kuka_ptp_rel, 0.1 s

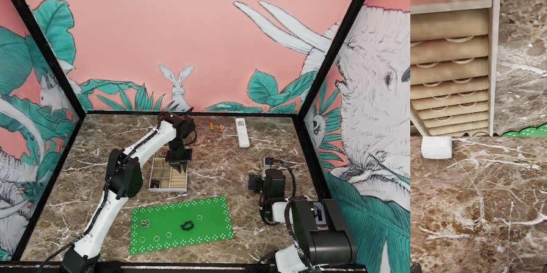R joints 3 86 19 34 8 0, 356 -312 57, 83 -10 -55, -7 -99 8, 91. L joints -36 149 142 -90 14 -30, 374 25 58, -24 -14 -96, 0 -99 14, 18. Camera -111 -60 884, 63 -1 -78, 1 -100 2

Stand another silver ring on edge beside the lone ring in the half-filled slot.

L: PTP_REL {A1 0.01, A2 0.07, A3 -0.06, A4 0.02, A5 0.01, A6 0.01}
L: GRIP(13.3)
